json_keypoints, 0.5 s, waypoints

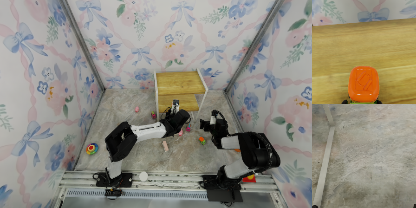R 377 -298 62, 89 4 -45, 3 -100 -3, 93. L 378 -37 190, 94 -3 -35, -4 -100 -2, 26. Camera -127 61 869, 63 2 -78, 2 -100 -1
{"right": {"points": [270.4, -302.1, 116.5, 375.7, -241.4, 63.8, 378.9, -353.9, 60.7]}, "left": {"points": [265.4, -33.2, 231.6, 376.7, -60.5, 189.0, 378.8, -14.2, 190.0]}}

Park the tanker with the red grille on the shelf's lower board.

{"right": {"points": [270.5, -302.1, 116.6, 375.8, -241.3, 64.0, 379.0, -353.9, 60.9]}, "left": {"points": [285.2, -40.5, 222.2, 396.7, -67.7, 181.6, 399.1, -26.2, 181.5]}}
